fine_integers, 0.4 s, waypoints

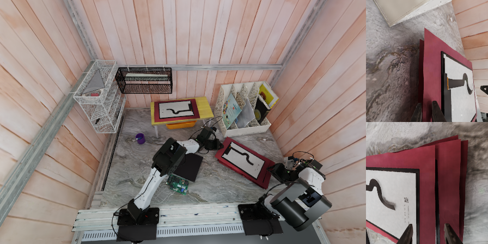R 181 -413 83, 50 20 -84, -55 -67 -49, 36. L 363 -179 49, 9 -86 -50, -37 -49 79, 12. Camera -104 103 896, 62 -4 -78, -4 -100 2
18093,-41327,8312,-24995,9909,-5772,3553,36325,-17939,4876,20808,-3458,3199,1170

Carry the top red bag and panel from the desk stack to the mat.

16903,-42903,8788,-23374,9868,-8585,2606,36415,-18038,5115,20784,-3523,3182,868
